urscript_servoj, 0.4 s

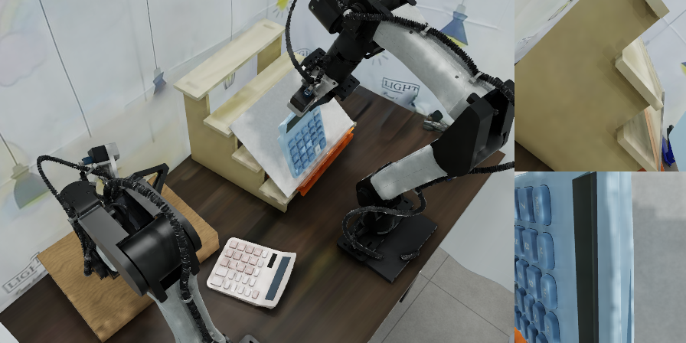R joints -10 62 76 -86 -16 -105, 199 -217 249, 34 22 -92, 93 9 36, 18. L joints -2 105 38 58 78 -41, 341 54 164, 17 -99 -3, -65 -13 75, 14. Camera -199 353 881, 43 -46 -77, -73 -68 0
servoj([-0.1703, 1.0878, 1.3288, -1.4979, -0.2745, -1.8263]) # right
rq_move(206) # right
servoj([-0.0355, 1.8242, 0.6702, 1.0176, 1.3698, -0.7071]) # left
rq_move(217) # left

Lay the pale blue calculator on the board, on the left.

servoj([-0.0839, 1.2683, 1.3547, -1.4878, -0.2062, -1.7387]) # right
rq_move(255) # right
rq_move(216) # left
